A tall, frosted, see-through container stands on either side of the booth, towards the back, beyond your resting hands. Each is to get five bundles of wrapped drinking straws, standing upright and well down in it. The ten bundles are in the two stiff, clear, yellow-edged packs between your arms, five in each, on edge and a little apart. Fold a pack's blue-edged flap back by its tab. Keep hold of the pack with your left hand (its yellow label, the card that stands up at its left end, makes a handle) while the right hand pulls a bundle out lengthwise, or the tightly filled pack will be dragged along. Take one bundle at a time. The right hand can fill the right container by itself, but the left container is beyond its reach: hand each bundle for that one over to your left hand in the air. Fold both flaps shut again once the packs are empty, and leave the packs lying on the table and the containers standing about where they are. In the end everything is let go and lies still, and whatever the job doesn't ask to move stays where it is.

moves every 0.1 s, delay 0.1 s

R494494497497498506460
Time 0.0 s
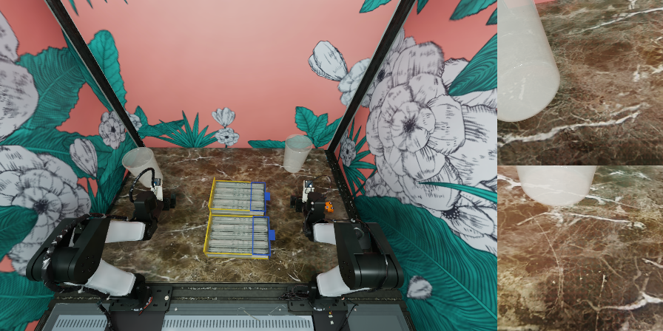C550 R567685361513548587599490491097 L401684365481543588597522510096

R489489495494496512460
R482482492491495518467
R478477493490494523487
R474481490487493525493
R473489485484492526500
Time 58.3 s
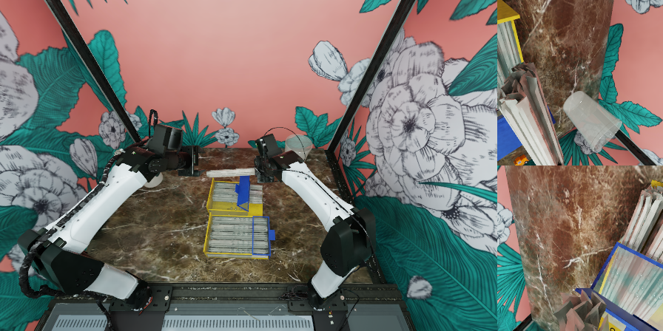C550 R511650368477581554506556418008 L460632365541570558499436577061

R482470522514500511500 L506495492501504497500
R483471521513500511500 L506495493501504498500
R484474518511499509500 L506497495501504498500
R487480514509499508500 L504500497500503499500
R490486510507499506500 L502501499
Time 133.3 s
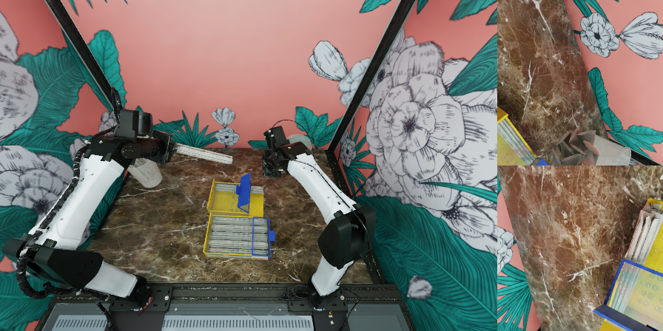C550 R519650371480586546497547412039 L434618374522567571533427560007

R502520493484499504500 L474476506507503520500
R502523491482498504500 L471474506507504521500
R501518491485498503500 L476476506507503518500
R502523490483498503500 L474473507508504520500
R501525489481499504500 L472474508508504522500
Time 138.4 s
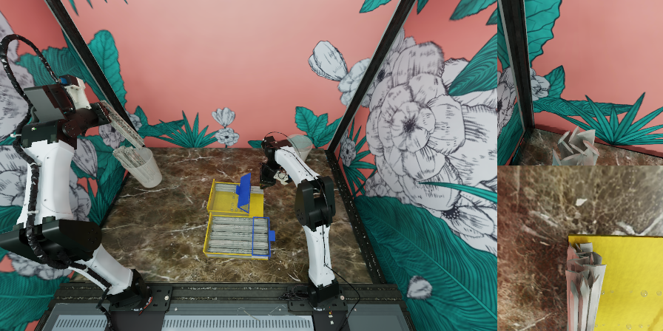C550 R517680370475597501493500400039 L376595394489536593598487517007

L506561506492502506500
L508549503496501506500
L509529499502501509500
L511510498508501511500
L511510497509501511500
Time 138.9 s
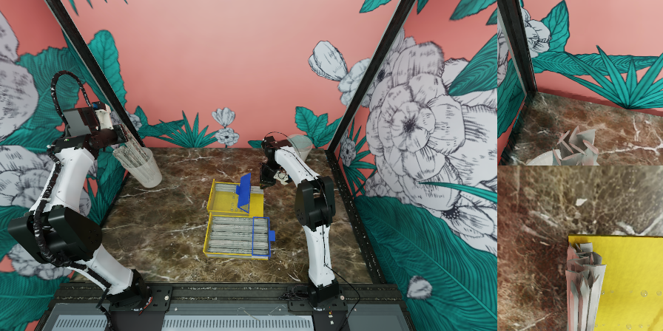C550 R517680370475597501493500400039 L377621397489549586598492517007

L509518498508500510500
L507525500507500509500
L506528500506500508500
L505526500506500506500
L504523501506500505500
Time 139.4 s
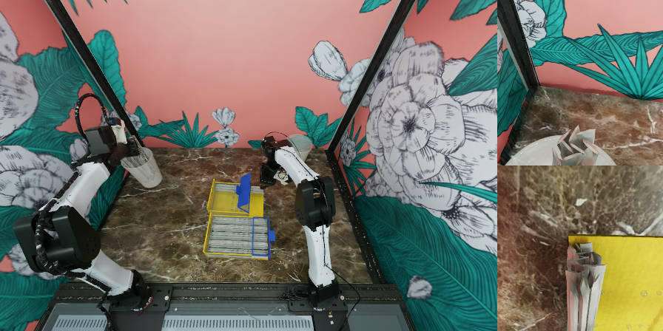C550 R517680370475597501493500400039 L379637396485546587599501516007

L503516501506500503500
L503513500505500502500
L504513500504500502500
L498513498502500499500
L491512496501500496500
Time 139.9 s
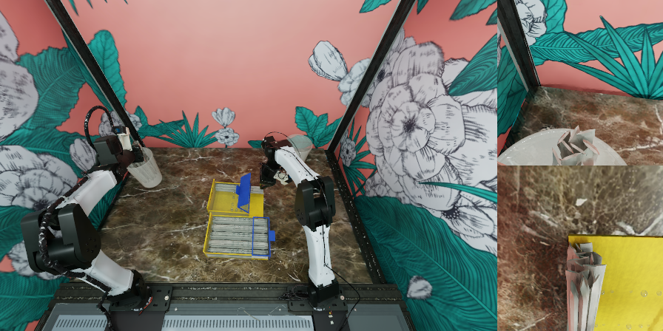C550 R517680370475597501493500400039 L379643397484542589599503517007

L487510496501500493500
L486512496501501491500
L491513497500501493500
L499513497500501495500
L504512498499501496517
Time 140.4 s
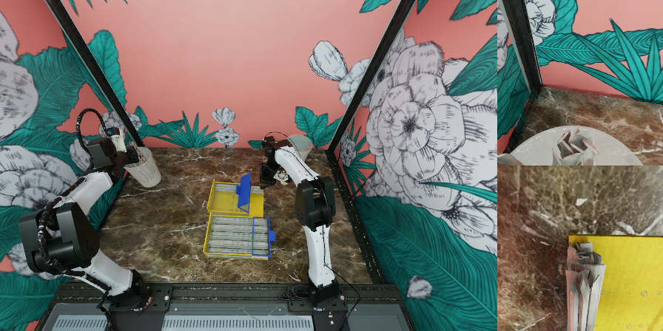C550 R517680370475597502493500400039 L374644396485540590599498517007

L504511498499501497517
L504511498499501497511
L504512497499501497500
L503512497498501497500
L503509498498500498500
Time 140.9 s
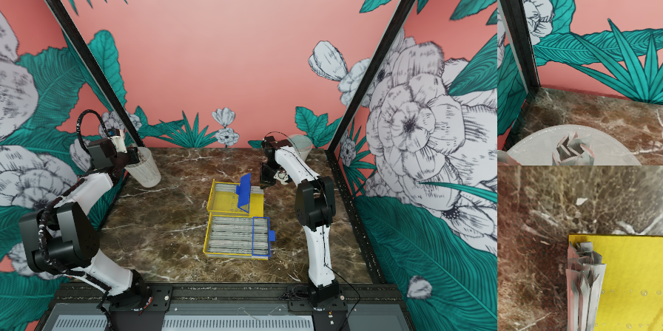C550 R517680370475597502493500400039 L375646396487541590599496516022

L501480499
L501457499501500500500
L501441493500501501500
L503432486499501502500
L511453470494503501500
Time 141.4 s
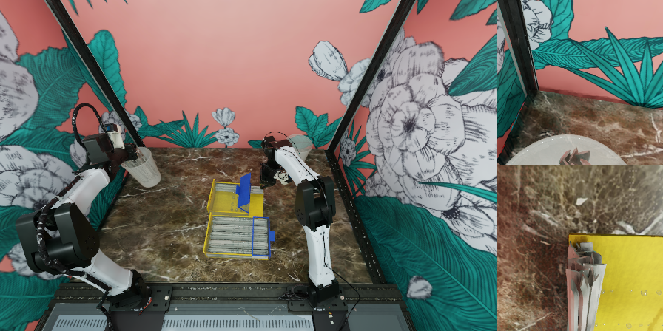C550 R517680370475597502493500400039 L375635397488541591599495516022

L518473457491504501500
L523492450488505501500
L519499461489504501500
L526511469488503501513
L533518474488503501513
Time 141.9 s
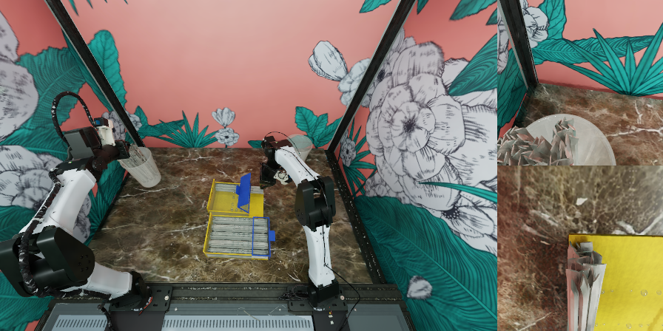C550 R517680370475597502493500400039 L380627385490547588599495514028

L540522474487503502507
L540518473488502502500
L537513473490500502500
L535513473490499502500
L523509478492498502500
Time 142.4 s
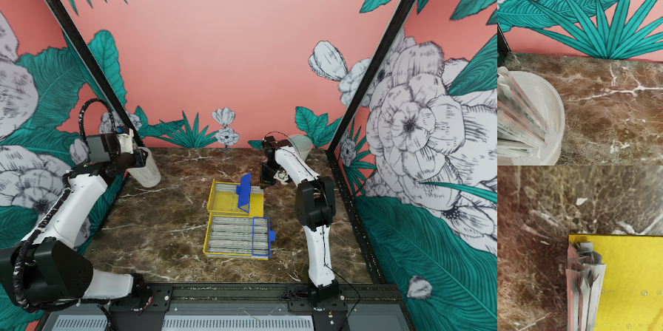C550 R517680370475597502493500400039 L396636379496557582600497507035

L521510479492498502500
L523512477491498502500
L532515474490499503500
L524509478492500502500
L521509478492499502500
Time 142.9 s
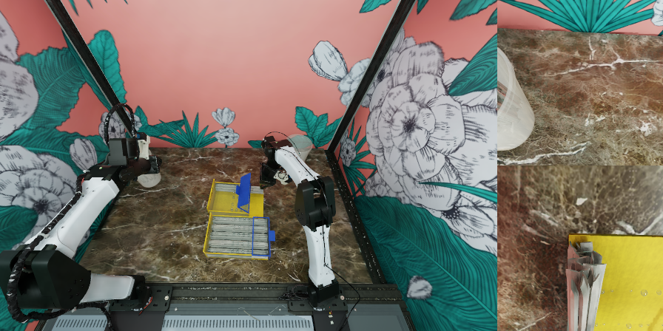C550 R517680370475597502493500400039 L410641374499565576600498503035

L522511477492498503500
L529514474490499503500
L523511477492499503500
L519511479492498503500
L520513479491497503500
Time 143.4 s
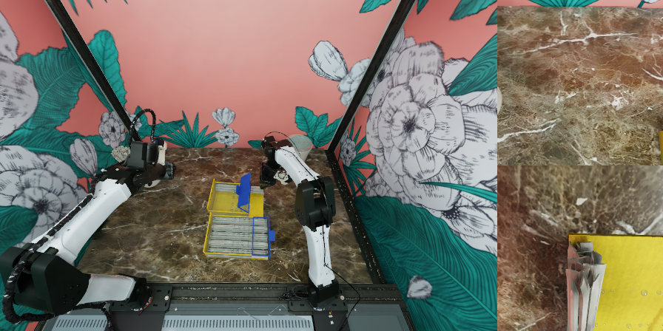C550 R517680370475597502493500400039 L423646369501571571600498500035

L528517478489498503500
L521515482491499503500
L518517484490498504500
L519517484490498504500
L526519482489499505500
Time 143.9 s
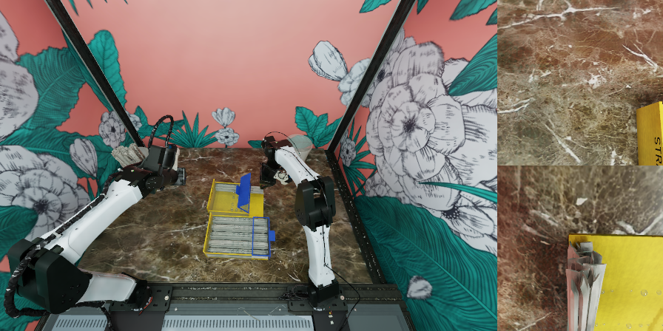C550 R517680370475597502493500400039 L435652363502577564600498499035

L521512485491500504500
L518512488492499504500
L518514489491498503500
L521518489490499503500
L518516489491500503500
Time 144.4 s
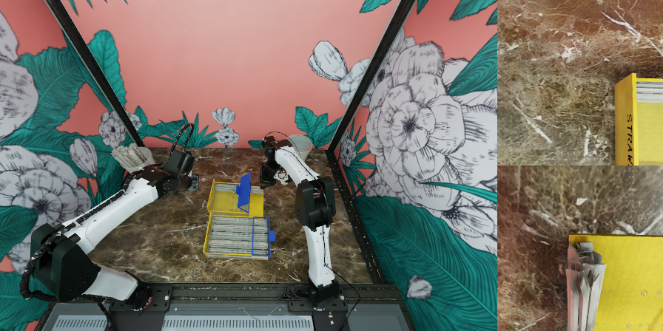C550 R517680370475597502493500400039 L447661359504584554600498495035

L514513489492500504500
L511508491493499503500
L513507492493500503500
L510507492493500503500
L507506491494500503500
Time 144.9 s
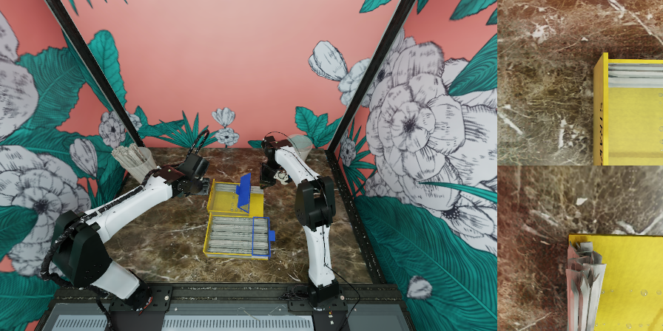C550 R517680370475597502493500400039 L454667358504588548600498494035

L505504491494501503500
L505503491495501503500
L505503492495501503500
L505503492495501504500
L505503492495501504500
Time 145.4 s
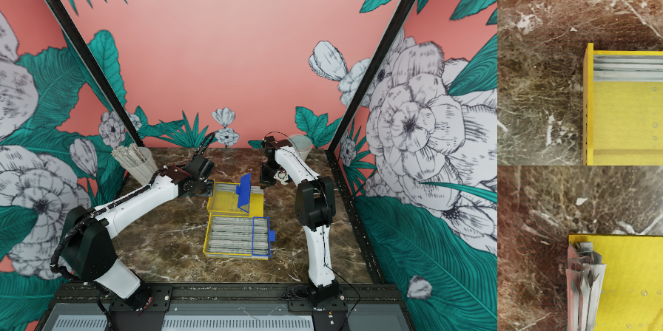C550 R517680370475597502493500400039 L457670357504589545600498494035

L502501493495501504500
L499500493496500503500
L497498493496500503500
L497498493497500503500
L496498493497500504500
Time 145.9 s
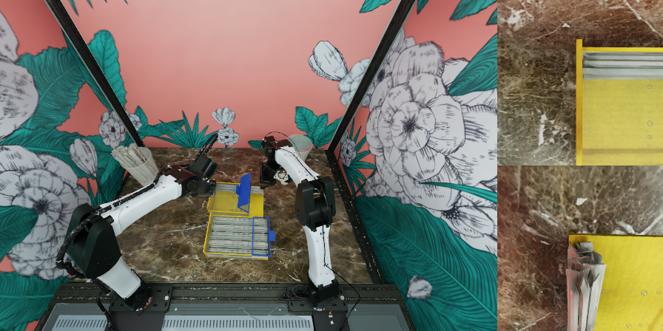C550 R517680370475597502493500400039 L459670357505590544600498493035

L496498493497500504500
L496498494497500504500
L496500495498500503500
L496501497499500503500
L497502498
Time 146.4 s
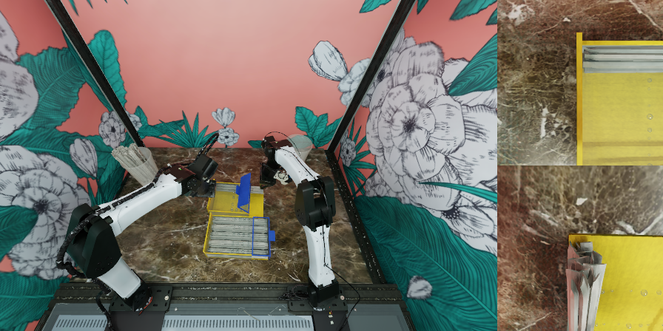C550 R517680370475597502493500400039 L458670355503591541600500493035

L498501499
hold
hold
hold
L500503514
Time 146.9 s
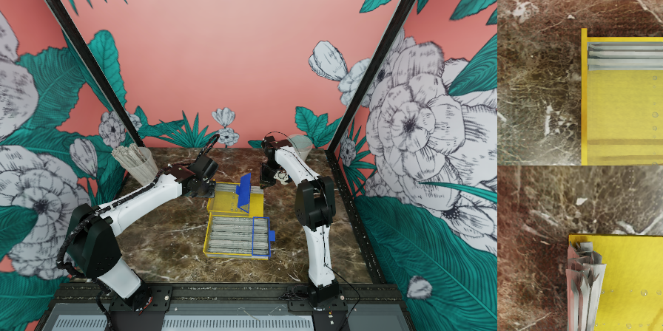C550 R517680370475597502493500400039 L458670355502591542600501493035

L499506527501499499500
R496513499 L501512537
R492524499 L501514539502498499500
R491526499 L503510533502499498500
R489524503 L505510523502501497500
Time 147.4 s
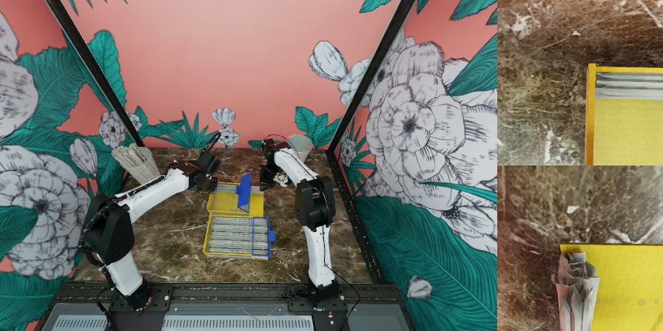C550 R517684368476597500493498400039 L458676363499592540600503496035

R490522506 L505508516502501497500
R491522506 L504508512502501497500
R493522505 L504510510501501497500
R494518504 L503507508501501498500
R496520503 L502507507
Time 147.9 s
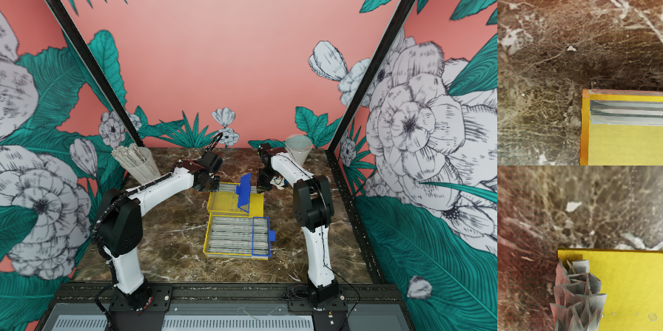C550 R513689369475597503493501400039 L459680368499591541600503496035

R496522501 L502506506
R496524500 L501507507
R496525499497501499500 L500508506
R497523500497501499500 L500507506
R498522500497501499500 L500505505
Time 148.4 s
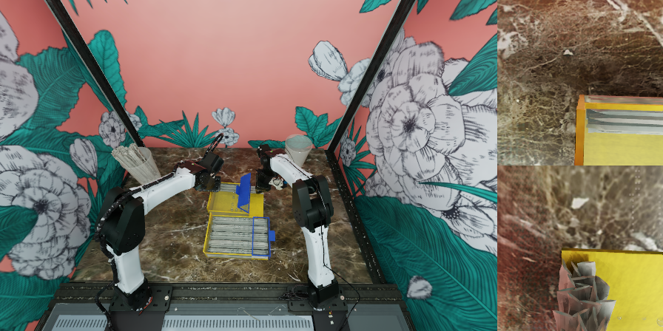C550 R512691370474597504493502400039 L460681369499591541600503496035

R499520499496501499495 L499504504500501498495
R499519499496500499495 L499504503500501498495
R499519498496500499495 L499503503500501498495
R500518499497500499495 L499504503500501498495
R499514499498500499495 L499504501499501499495
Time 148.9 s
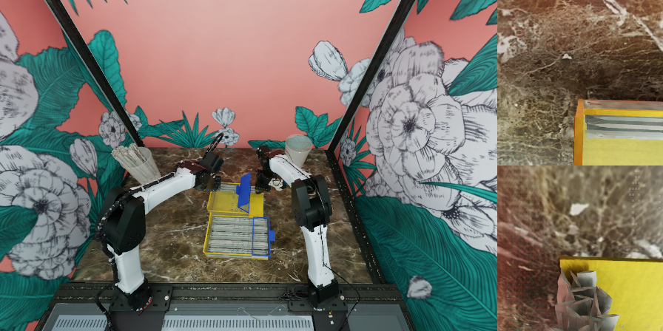C550 R512693370475597503492501400033 L460681370500591542600502496029

R499508500499500500495 L499504499499501499495
R499503500499500500495 L500503498499501500495
R500502499499500500495 L500502499499501500495
R500501499500500500495 L500500500500501500495
R500499500500500500495 L500500500500500500495
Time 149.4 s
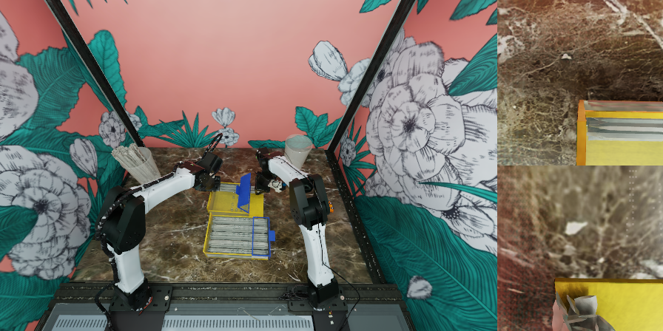C550 R512696370475597501492499400025 L460682370501591541600501495020

R500499500500500500495 L500500500500500500495
R500499500500500500495 L500500500500500500495
R500499500500500500495 L500500500500500500495
R500499499500500500495 L500500500500500500495
R500499499500500500495 L500500500500500500495
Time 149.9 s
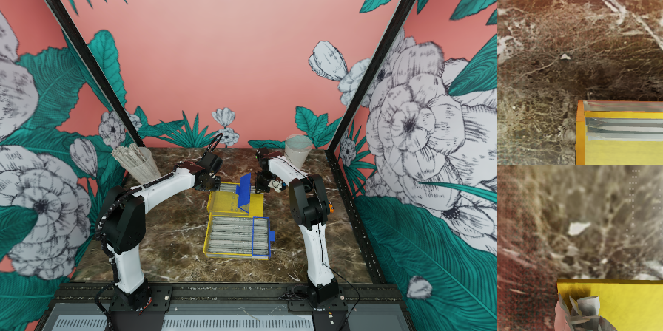C550 R512696370475597502492500400017 L460682370501591541600501495012

R500499499500500500495 L500500500500500500495
R500499499500500500495 L500500500500500500495
R500499499500500500495 L498500500500499501495
R500499499500500500495
R500499499500500500507
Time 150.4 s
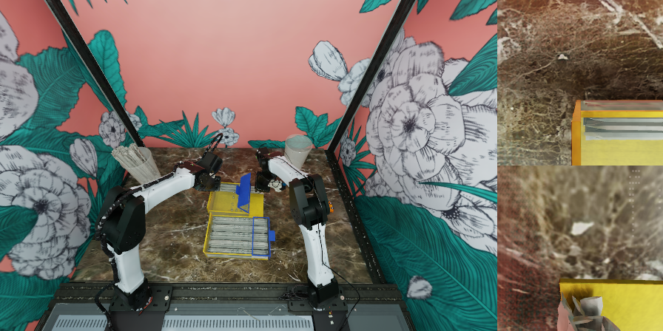C550 R512696370475597502492500400013 L460682370502591541600501493004

R501497499500500496500 L499499500500498500507
R503495499499500493500
R502495499499500494500
R502496499499500495500
R502498499499500497500
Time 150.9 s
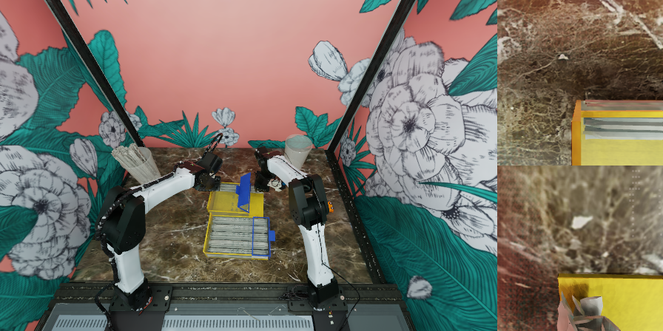C550 R512695370478598502492501400013 L460682370502591541600501494005

R502499499499500497500
R502499499
R502499499
R502499499
R502500498
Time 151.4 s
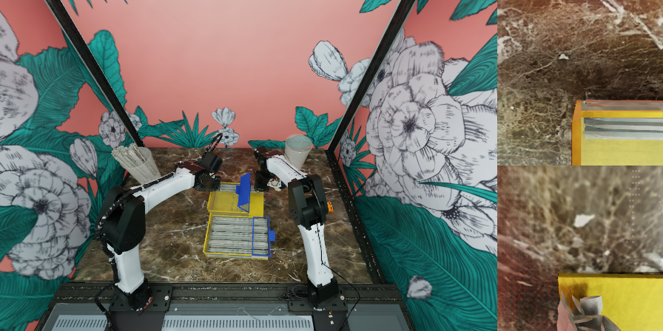C550 R512695371480598502492501400013 L460682370502591541600500494005

R501500498
R501500498
R501500498
R501500498
R501500498
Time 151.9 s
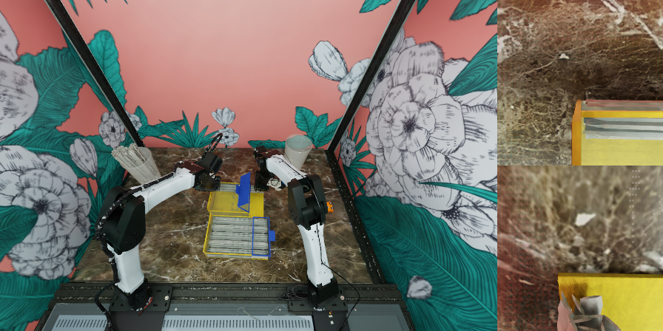C550 R512695370480598502492501400013 L460682370502591541600500495005

R501500498
hold
R509497497
R516494496
R526492494
R535490492500500499500
R545488492 L499499502
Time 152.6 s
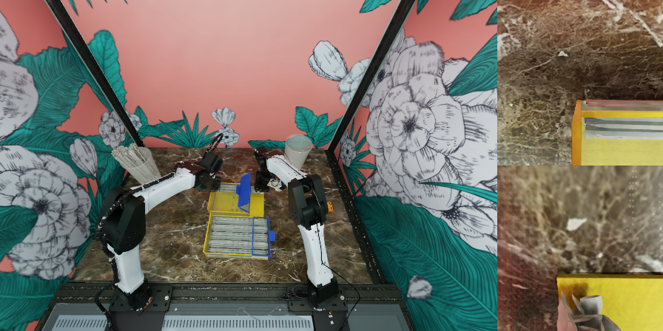C550 R514695369480598501491499400013 L461682369502591540600501494005

R550487493501498497500 L496499503
R553487497503498497500 L494499504
R555487499505497496500 L492499505
R557488500506498495500 L491499504502498502500
R560488500507498494500 L491499504502498503500
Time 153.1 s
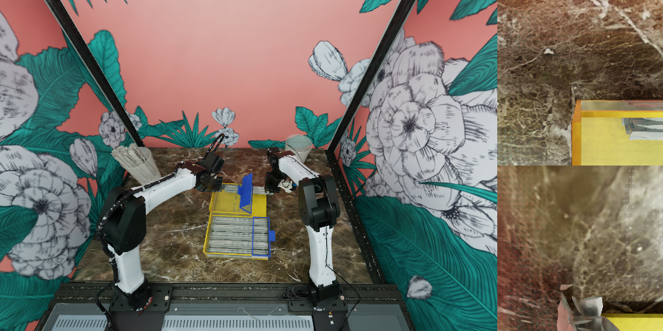C550 R525694367479598501491499400013 L463682368505592540600498493005

R562488500508498493500 L490500504502498503500
R564489500508498493500 L489500503501498504500
R565490500508498492500 L489500502501498504500
R566491500508497491500 L489500501500498504500
R567491500509498491500 L489501501500498504500
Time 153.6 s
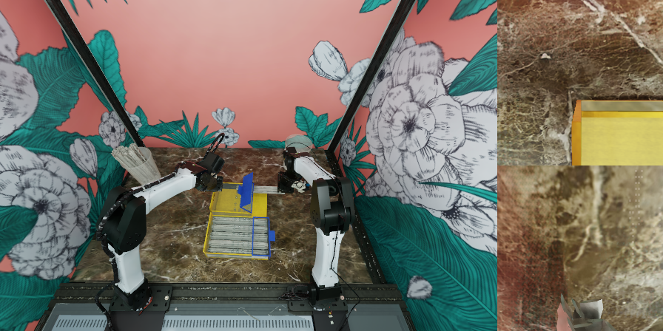C550 R540691367478597506491504400013 L463682369506591541600497492005

R568492500509498491500 L490500501500498503500
R568492500510499490500 L491499501500498503500
R566493501510498490500 L493499500500498502500
R549494502508497492500 L498499499
R526492506509496496500 L511500496500503498500
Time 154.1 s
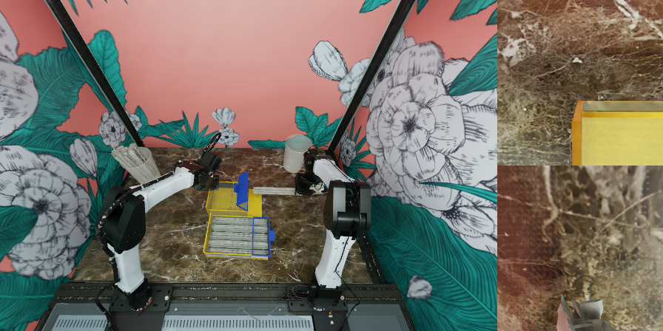C550 R563691364484598510488508401013 L455682372496591542600504500005

R510492509509495498500 L521500493499506496500
R504492509509496499500 L521500494499506496500
R507476511511496500500 L520500494499506496540
R510461511513496500500 L519500495499506496540
R510459511514496500500 L516500496499505495524
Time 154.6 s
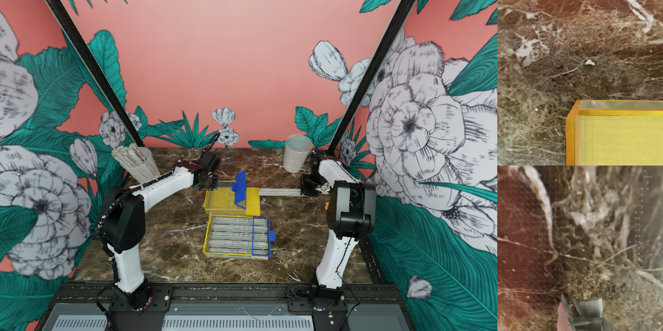C550 R565690363486599509492508401013 L457682370496591542600505498043

R509448516518497501500 L507477491499499490500
R506443519521496501500 L502453485499493486500
R503438521523496502500 L496441483499487482500
R501434522525495502500 L492433485500483478500
R500432523526495503500 L488440488500481477507
